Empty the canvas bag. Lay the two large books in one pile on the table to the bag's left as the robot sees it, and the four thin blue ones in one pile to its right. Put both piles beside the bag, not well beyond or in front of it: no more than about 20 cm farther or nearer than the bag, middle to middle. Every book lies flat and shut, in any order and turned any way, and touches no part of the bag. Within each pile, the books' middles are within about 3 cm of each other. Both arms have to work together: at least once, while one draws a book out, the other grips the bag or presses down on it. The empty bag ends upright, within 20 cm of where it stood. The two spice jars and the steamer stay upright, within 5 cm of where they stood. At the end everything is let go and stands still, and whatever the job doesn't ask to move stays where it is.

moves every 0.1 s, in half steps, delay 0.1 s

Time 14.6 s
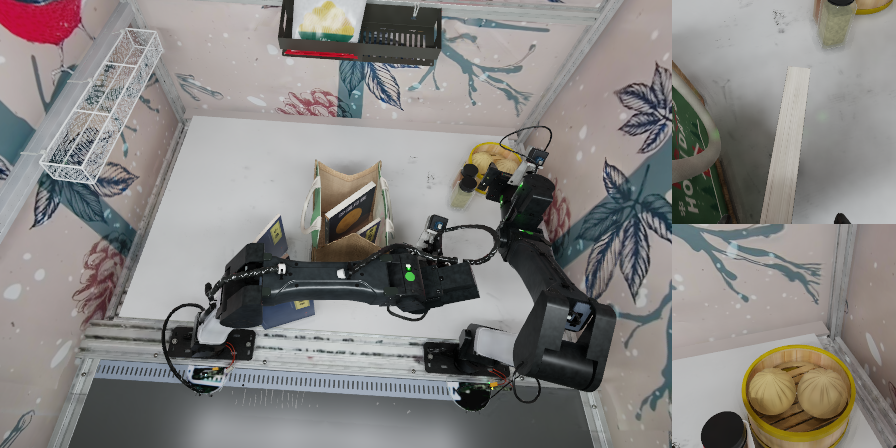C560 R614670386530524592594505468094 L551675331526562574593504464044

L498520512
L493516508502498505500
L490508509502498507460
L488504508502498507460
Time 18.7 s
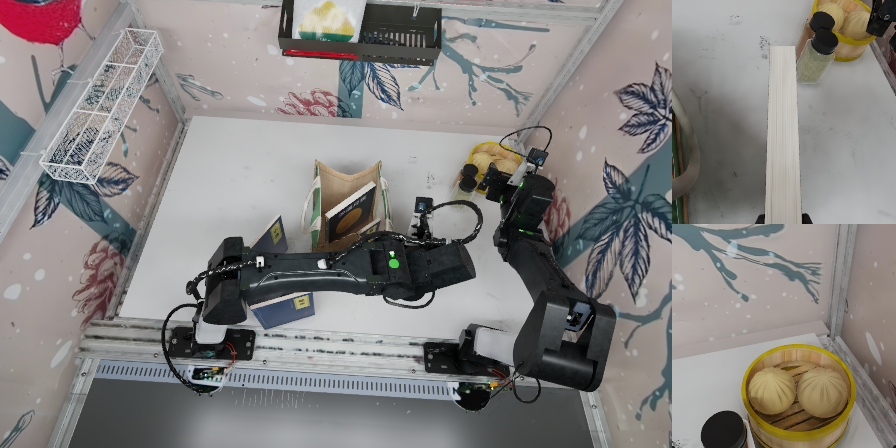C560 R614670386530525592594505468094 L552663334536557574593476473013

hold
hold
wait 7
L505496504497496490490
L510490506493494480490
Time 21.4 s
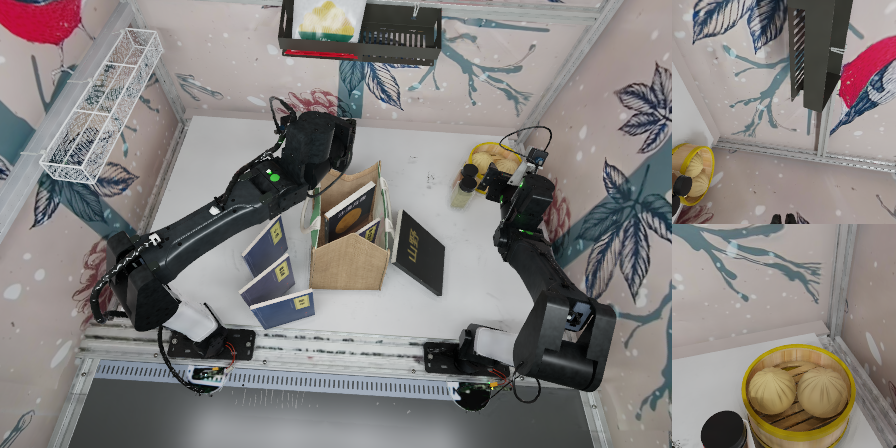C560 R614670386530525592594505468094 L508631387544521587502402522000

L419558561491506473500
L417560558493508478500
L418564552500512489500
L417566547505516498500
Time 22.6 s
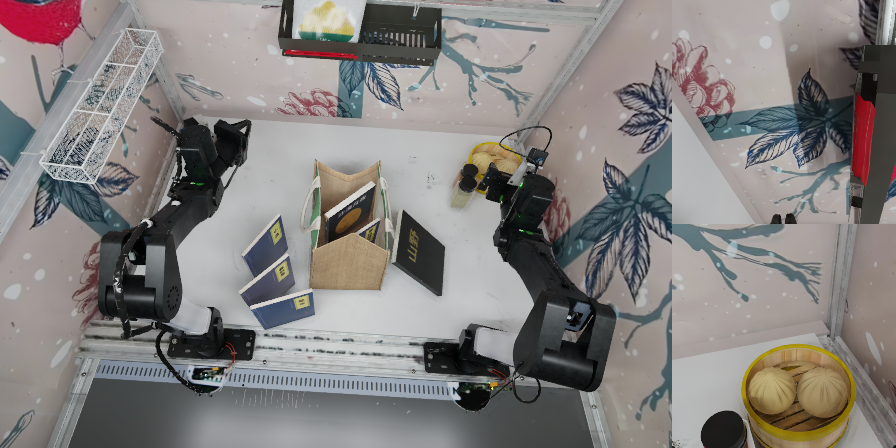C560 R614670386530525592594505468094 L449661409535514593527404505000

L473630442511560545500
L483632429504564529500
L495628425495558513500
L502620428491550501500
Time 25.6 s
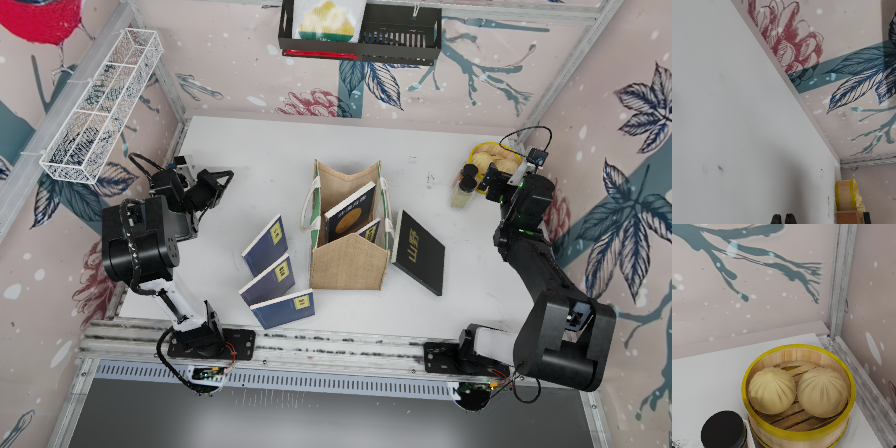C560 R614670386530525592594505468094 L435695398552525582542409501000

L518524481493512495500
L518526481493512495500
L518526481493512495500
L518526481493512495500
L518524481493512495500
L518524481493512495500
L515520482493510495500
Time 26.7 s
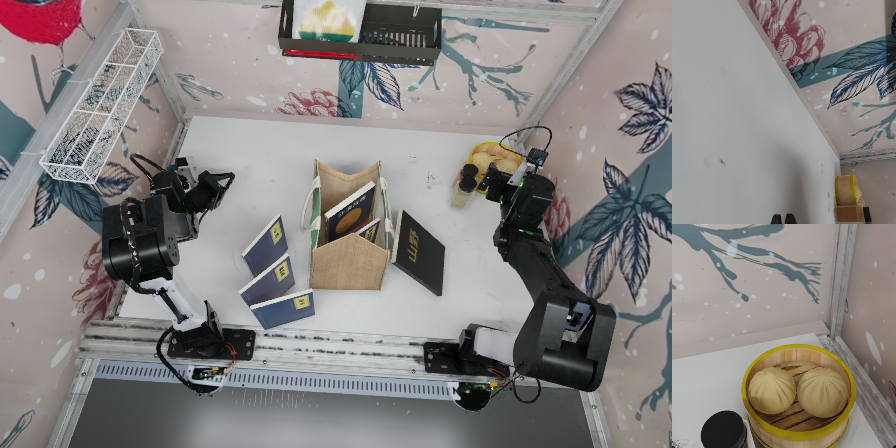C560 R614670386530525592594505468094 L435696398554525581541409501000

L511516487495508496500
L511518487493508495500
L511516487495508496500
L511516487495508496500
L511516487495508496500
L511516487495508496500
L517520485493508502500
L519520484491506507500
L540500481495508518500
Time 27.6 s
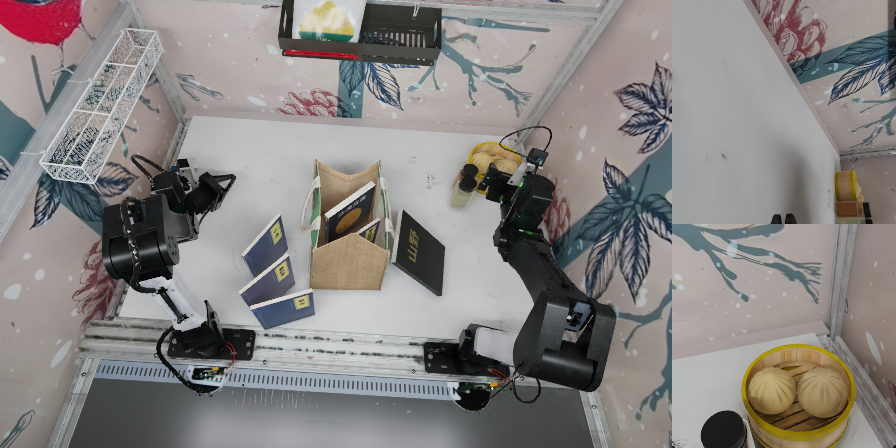C560 R614670386530525592594505468094 L436697396555527579541409502000

L556480477500512523500
L585448469512518535514
L595432464518520541508
L602428458522520547508
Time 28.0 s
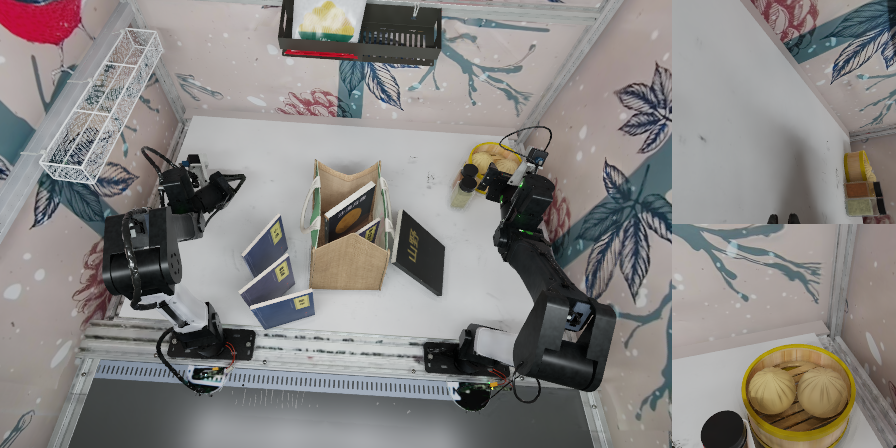C560 R614670386530525592594505468094 L448689393559529575553416491010

L602430454524518550500
L598430452527518551508
L596424451529516552506
L594420451535516552509
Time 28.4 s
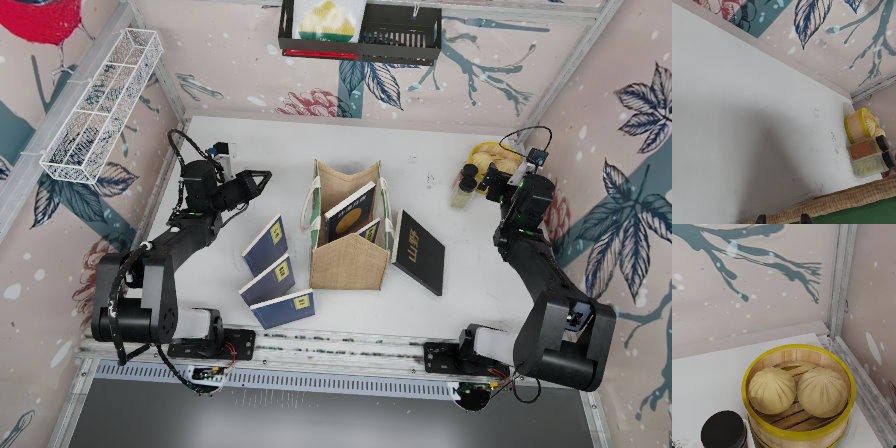C560 R614670386530525592594505468094 L468676384563531571567433469016

L594420446539516554506
L592428439540516556509
L592432435542516557506
L592440428545518556509
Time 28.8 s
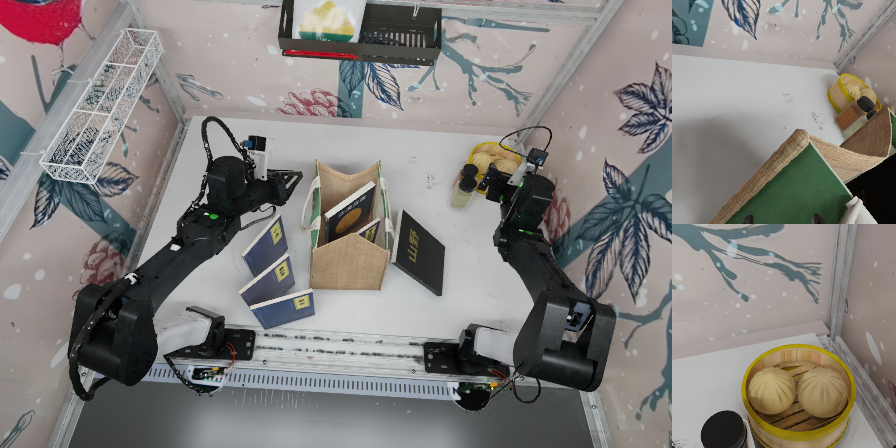C560 R614670386530525592594505468094 L488663373568530567572459445027

L591446426546518554506
L591456421546516554509
L591460421548516553506
L589466419551514552507
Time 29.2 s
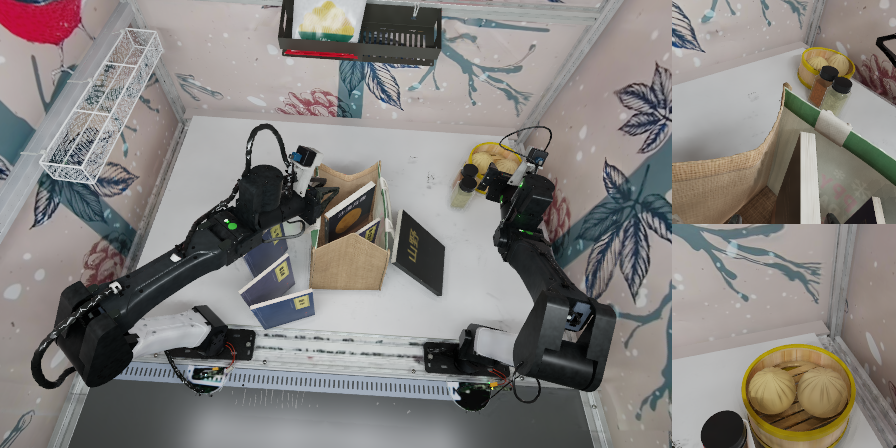C560 R614670386530525592594505468094 L508654357573531561566490426038

L591476421553514553500
L589484421557512552500
L587482420561510552500
L576486426564508551500
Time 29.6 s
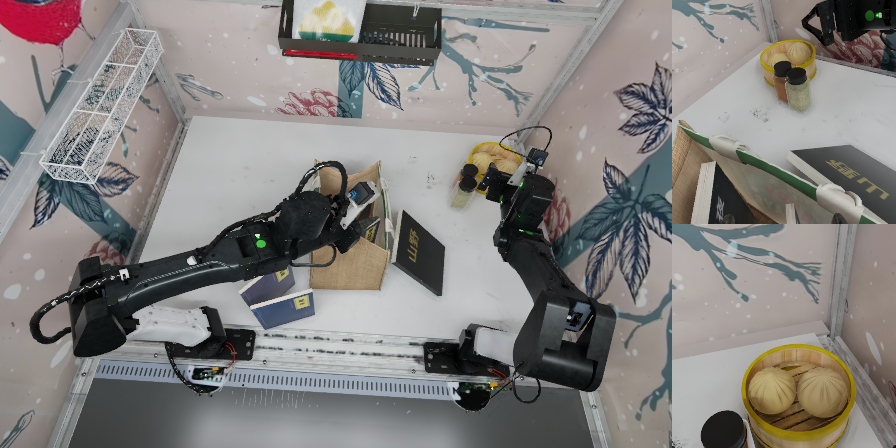C560 R614670386530525592594505468094 L527653340575534557551526418042

L569488432566508547500
L552500449566506547500
L543508456564506546500
L534510468560504545500
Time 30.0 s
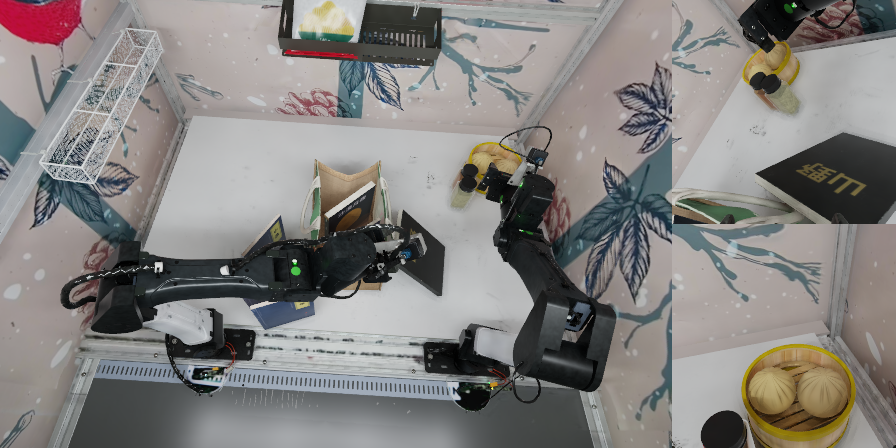C560 R614670386530525592594505468094 L539657327573535559531560426042

L530510473559506542500
L522510481555506541500
L519514484554506542500
L516518487552506542500
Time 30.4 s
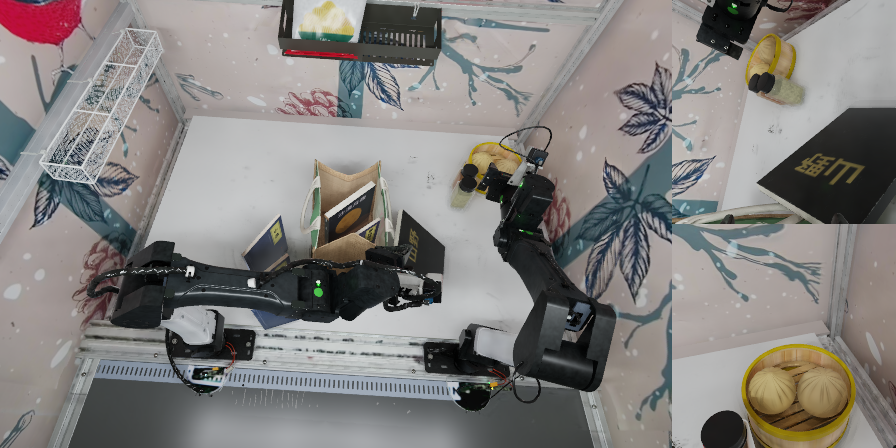C560 R614670386530525592594505468094 L543664322568537563508582444042

L516522487551506541500
L513526490547506540500
L509532493546506541500
L506538496544506543500
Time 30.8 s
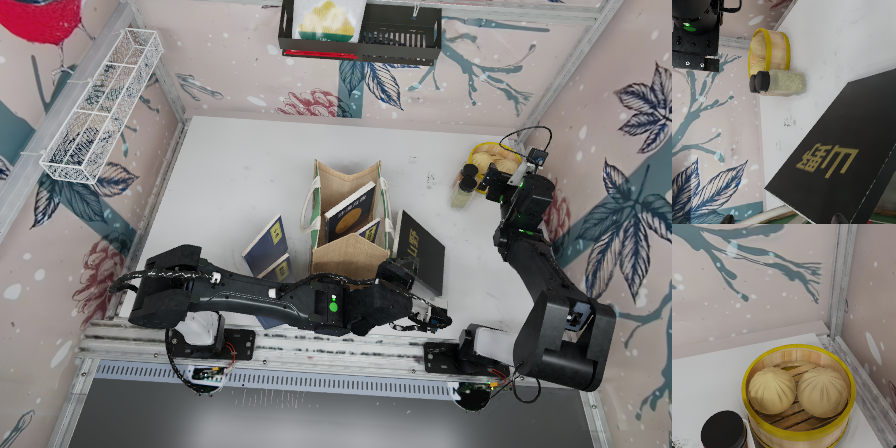C560 R614670386530525592594505468094 L546671320564537567485592464042

L503546497543506544500
L499550497541506544500
L497554497541506544500
L496552499539506543500
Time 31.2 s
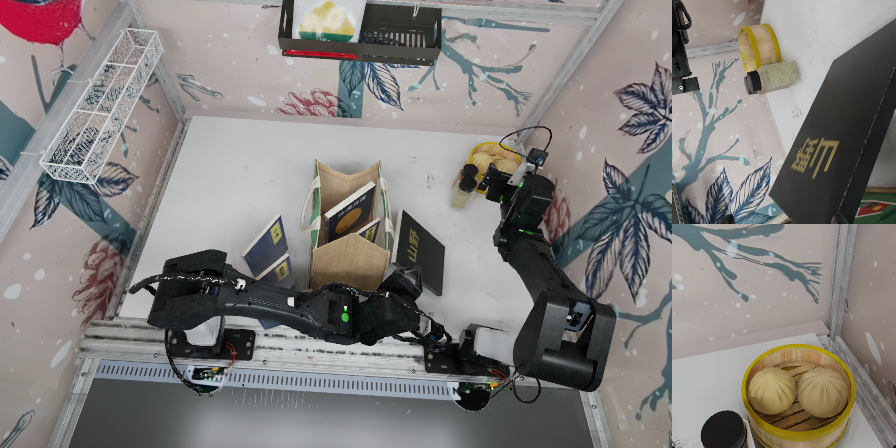C560 R614670386530525592594505468094 L547680319559538571462591483042

L497548501539506543500
L497544503536506540500
L497542503533506536500
L497536503528504532500
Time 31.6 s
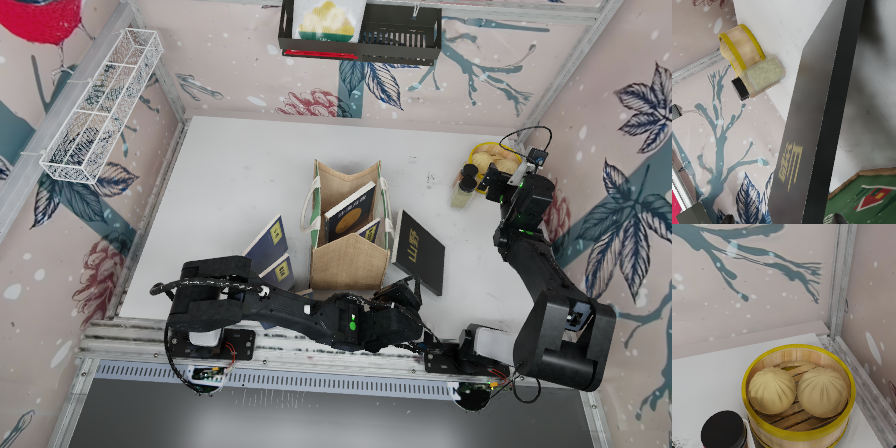C560 R614670386530525592594505468094 L548689320555538574443582500042

L497530503523504528500
L496524500519502522500
L494520500517502517500
L492516499512500513500
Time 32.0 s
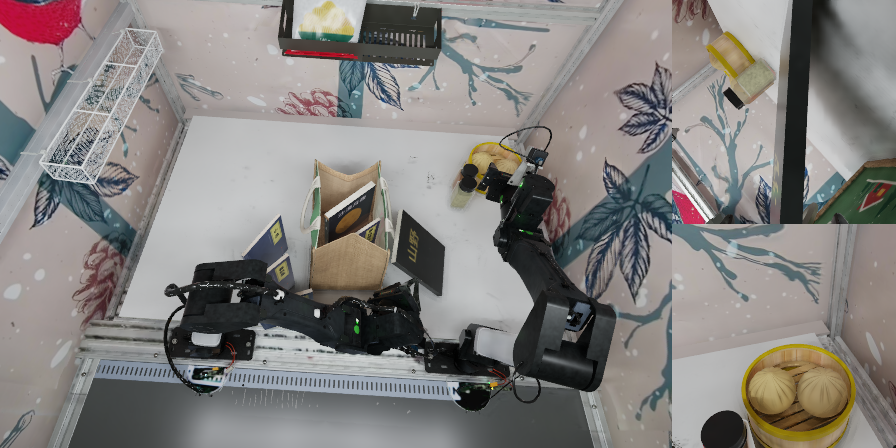C560 R614670386530525592594505468094 L548694320553538576434574509042

L492516499507498509500
L493508497504496506500
L494504498503496503500
L494502498503496503500
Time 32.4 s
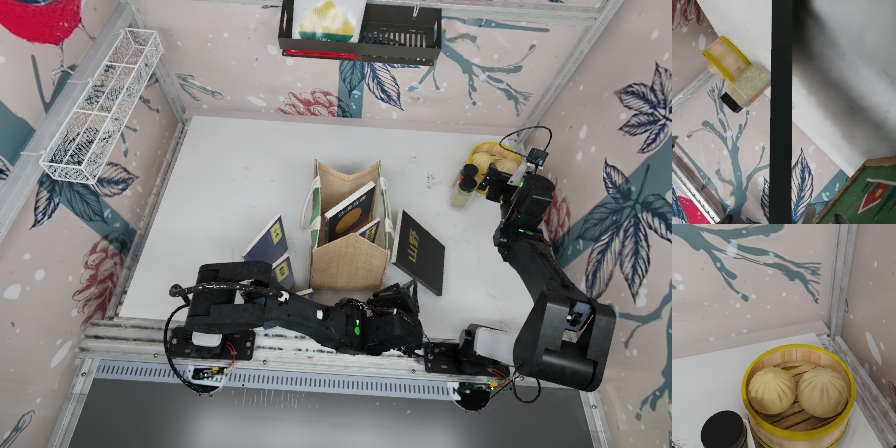C560 R614670386530525592594505468094 L548695320552539576431572510042

L494502498
L494502498
L494502498
L494502498
L494502498
L496500499
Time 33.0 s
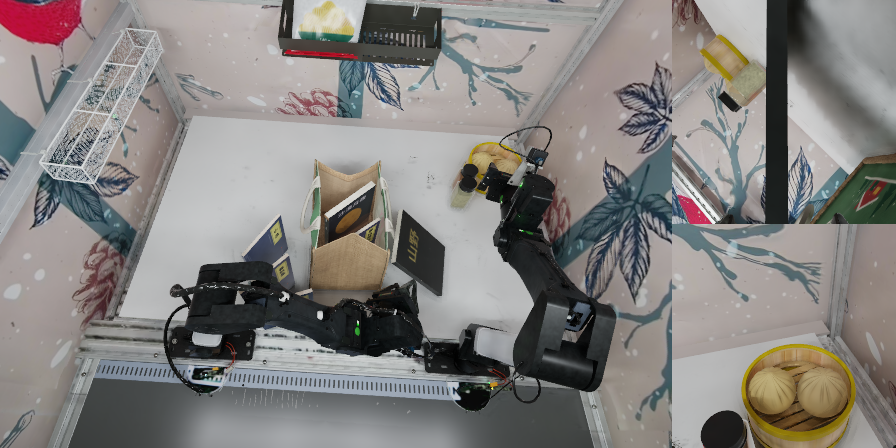C560 R614670386530525592594505468094 L547696320551539577430571511042

hold
L500496500
hold
hold
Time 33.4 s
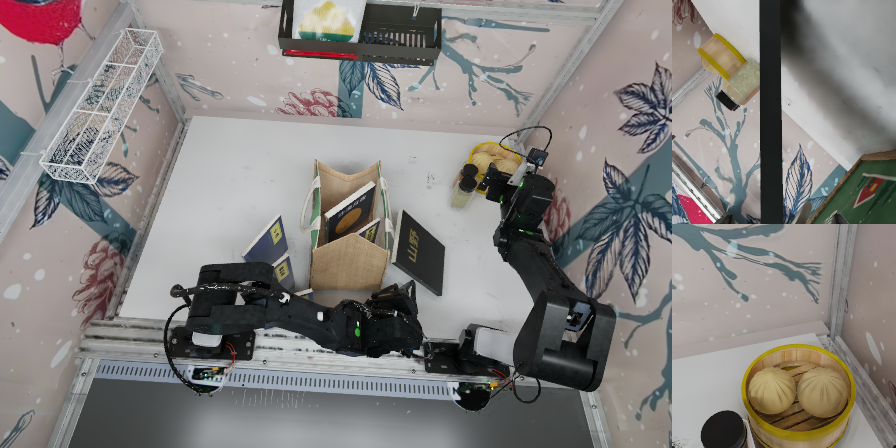C560 R614670386530525592594505468094 L547696320550539577430570511042

L503496499
L503496499
L515492499498502493500
L527490502498506489500
L540494513499506485500
L550498526499508485500
L553504534499506487500
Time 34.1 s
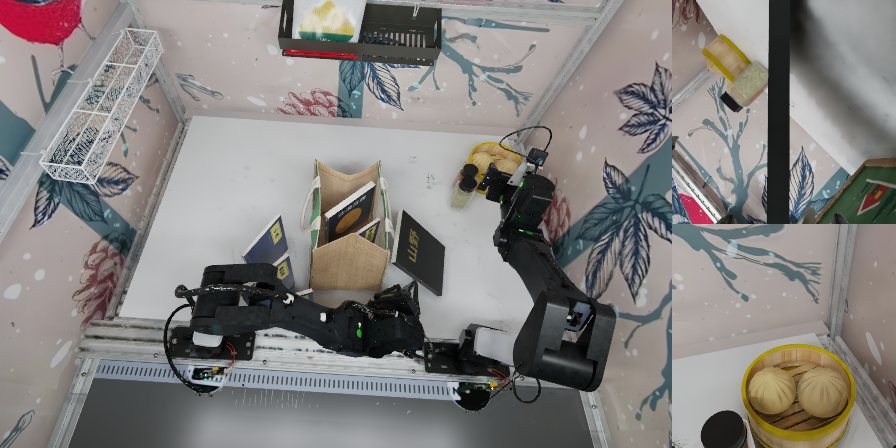C560 R614670386530525592594505468094 L550697321552537577432572511042

L551506539498506489500
L548506536499506491500
L545508534498506493500
L540508530500506496500
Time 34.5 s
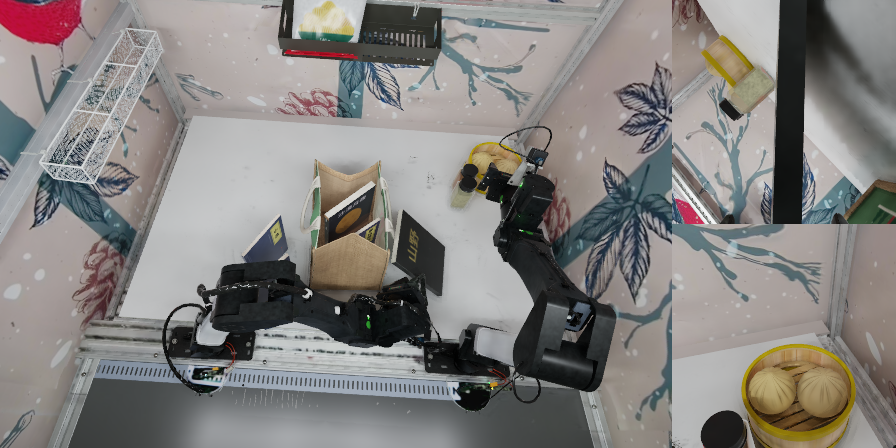C560 R614670386530525592594505468094 L556701327552536577433574511042

L536508529500506496500
L530506527500504496500
L526506523
L519502518499502497500
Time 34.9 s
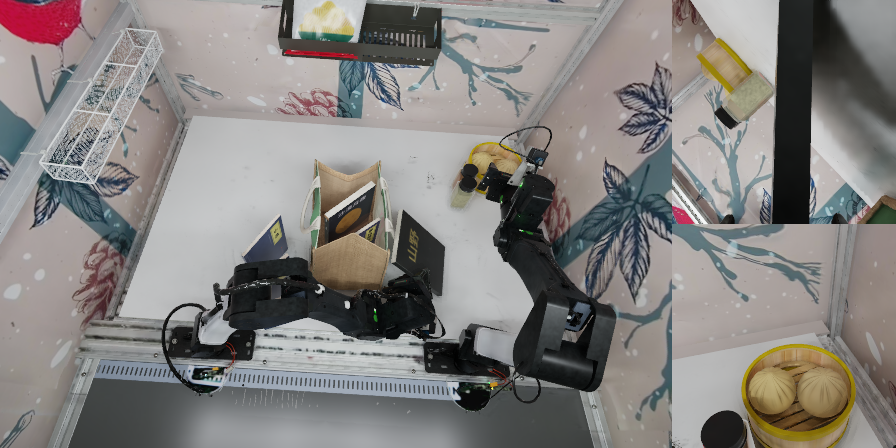C560 R614670386530525592594505468094 L559703331552536578433574510042

L514500514
L512496509499502497460
L508498507499502497460
L506500507499504497480
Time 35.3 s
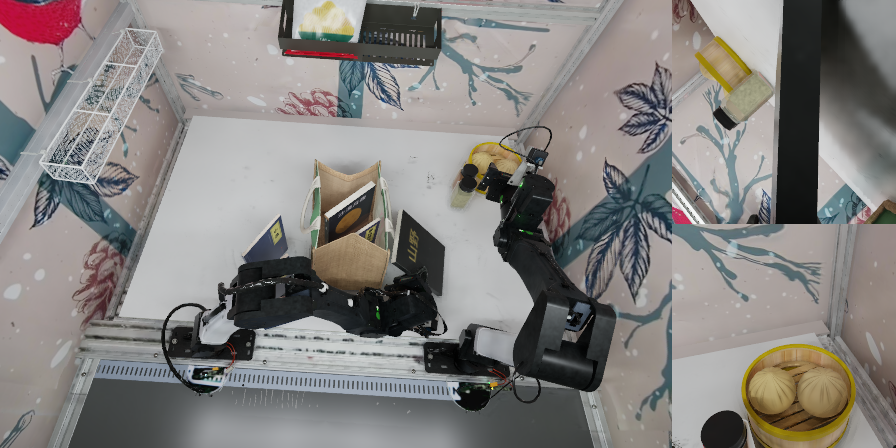C560 R614670386530525592594505468094 L560703332552536578433574510013

L506500507499502497488
L504502506500502500488
L502506507499502502488
L505490510501500498490
L506474513502498494490
L511450515504494491490
L518424515505492487490
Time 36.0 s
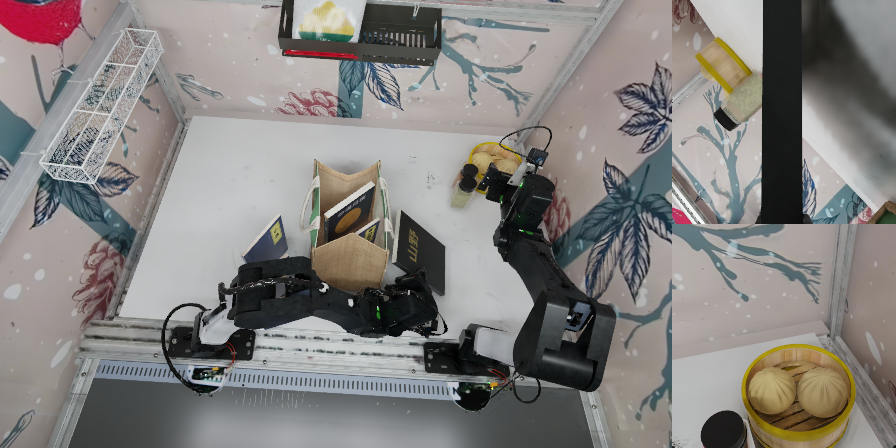C560 R614670386530525592594505468094 L560703332551536578433573510013

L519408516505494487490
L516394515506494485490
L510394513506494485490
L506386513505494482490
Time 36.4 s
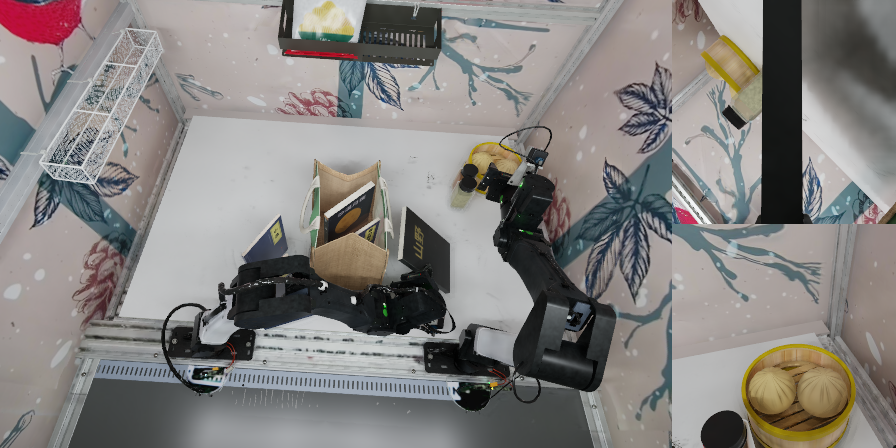C560 R614670386530525592594505468094 L563699333550537578431572510013

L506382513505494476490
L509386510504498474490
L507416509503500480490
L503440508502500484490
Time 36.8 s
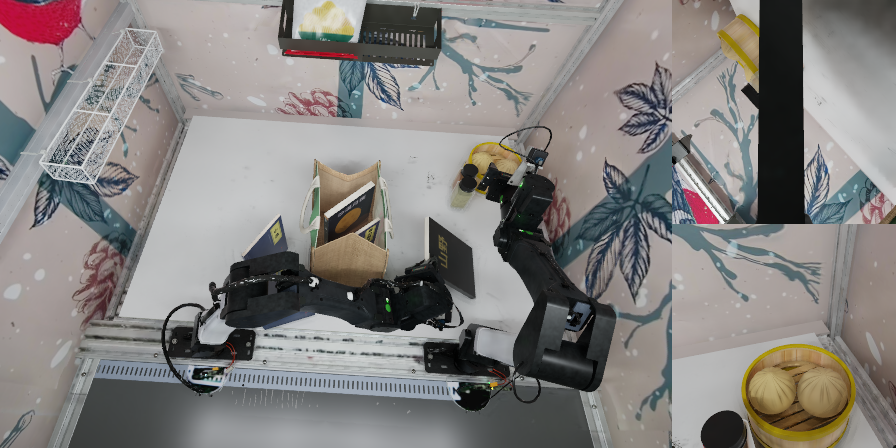C560 R614670386530525592594505468094 L563689334550533580436576510013

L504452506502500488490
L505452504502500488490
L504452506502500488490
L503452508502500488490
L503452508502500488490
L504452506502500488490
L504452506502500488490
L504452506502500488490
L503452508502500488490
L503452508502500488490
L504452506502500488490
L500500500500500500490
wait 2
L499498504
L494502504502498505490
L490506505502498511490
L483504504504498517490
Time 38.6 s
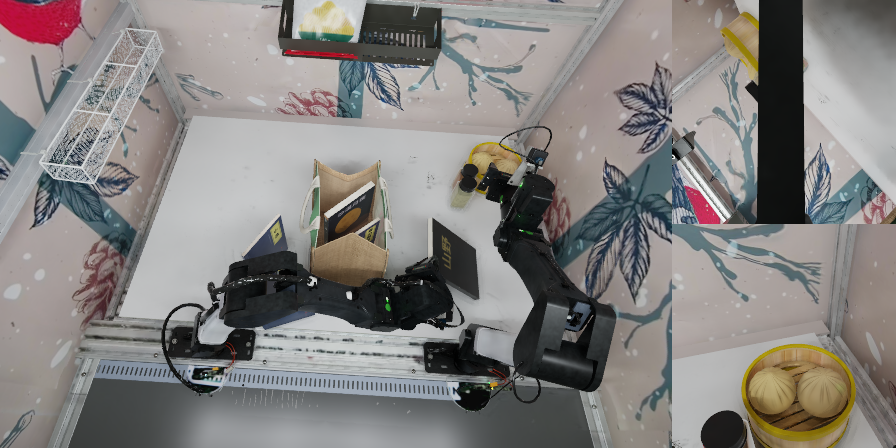C560 R614670386530525592594505468094 L564689334550533580436576510013

L479504505504498523490
L473500504506496528490
L468498505506496534490
L462496504506496539490
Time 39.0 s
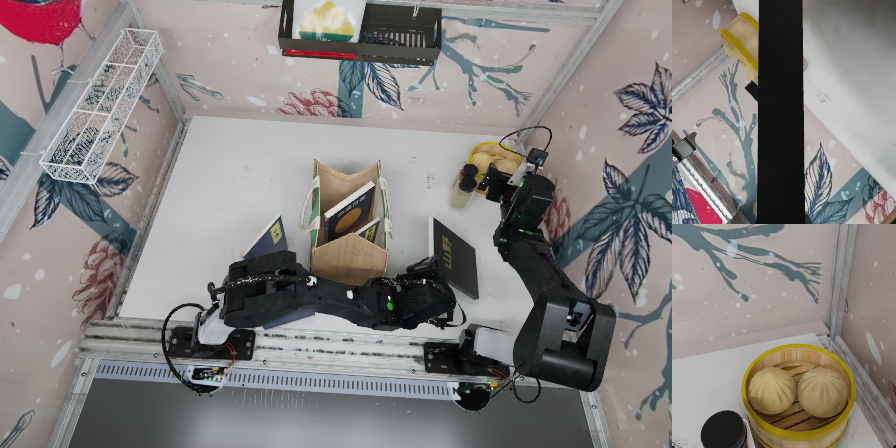C560 R614670386530525592594505468094 L564687334549534580433574509013

L457494505508496542490
L455494504508496542490
L455496504509496542490
L456496502509498544490
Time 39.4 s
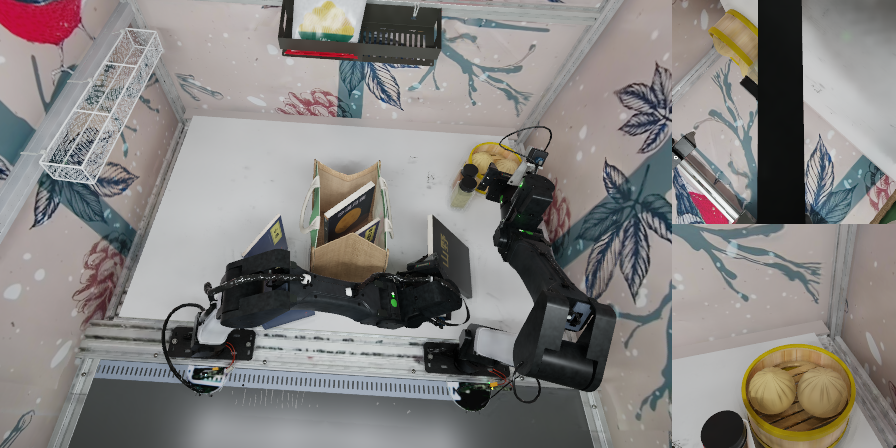C560 R614670386530525592594505468094 L562684334545538581426567510013

L456496502509498544490
L454496503508498546490
L452496503508498546490
L452496503508498546490
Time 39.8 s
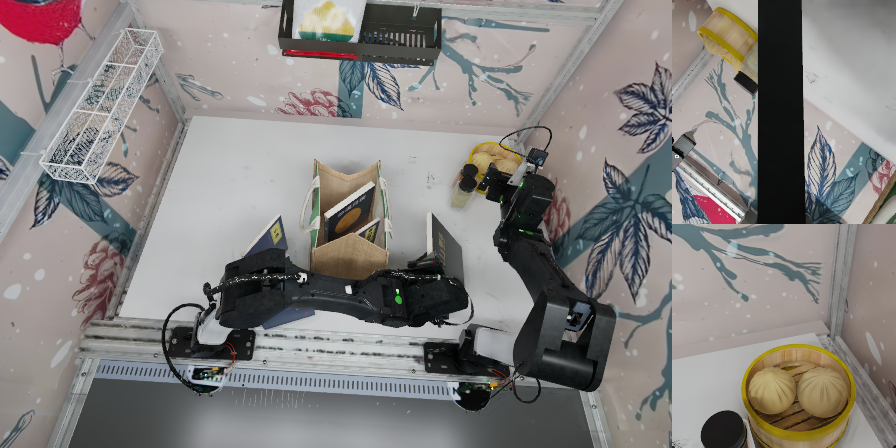C560 R614670386530525592594505468094 L561682334540541582420559510013

L450498502510500547490
L452498501508500546490
L454498502509500544490
L457500500508500542490
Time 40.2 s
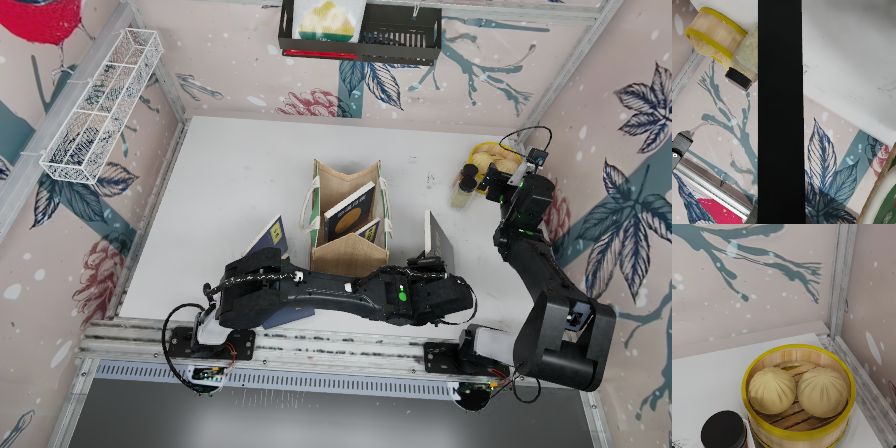C560 R614670386530525592594505468094 L559679334536544583414551510013

L463502501507500537490
L470504499506502530490
L478504500506502524490
L483512500503502520514
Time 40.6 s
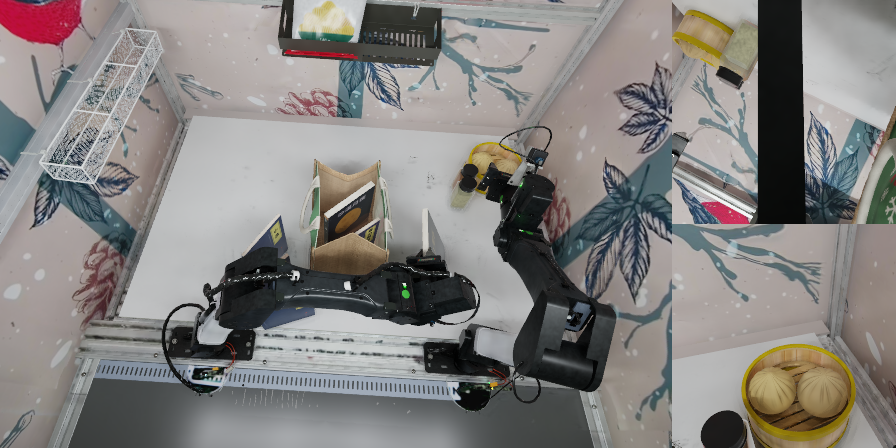C560 R614670386530525592594505468094 L557677333533545583411545510013

L486514497502504518508
L487520495498506521513
L492520493493508517500
L497524492486510514500
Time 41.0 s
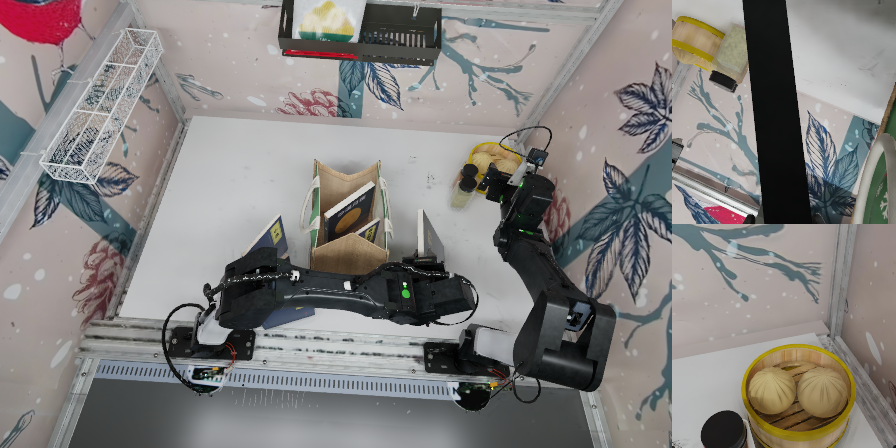C560 R614670386530525592594505468094 L555679333530547583409539511027

L502526490480512512500
L505526491475514510500
L507526492473516509500
L508526497474514507500
